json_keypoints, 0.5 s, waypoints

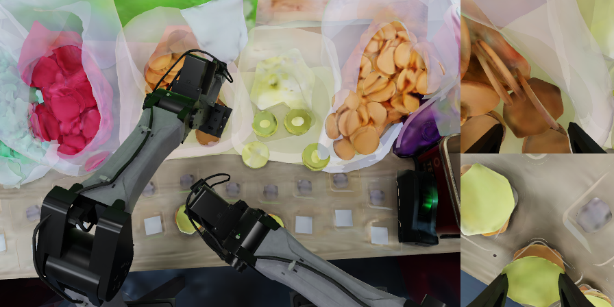R 184 3 43, 13 14 -98, 60 -80 -4, 53. L 446 34 49, 35 -20 -92, -48 -88 1, 71. Camera 149 -6 761, 27 -1 -96, -5 -100 -1
{"right": {"points": [168.9, -14.2, 160.7, 162.4, 32.1, 44.4, 206.2, -25.8, 41.6]}, "left": {"points": [403.9, 57.2, 158.5, 424.3, -6.2, 48.9, 467.4, 73.5, 48.3]}}

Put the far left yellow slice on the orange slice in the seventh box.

{"right": {"points": [169.3, -13.9, 159.9, 168.0, 27.9, 42.7, 207.9, -24.7, 42.1]}, "left": {"points": [409.8, 53.5, 157.0, 431.2, -10.4, 47.7, 474.8, 70.0, 47.5]}}
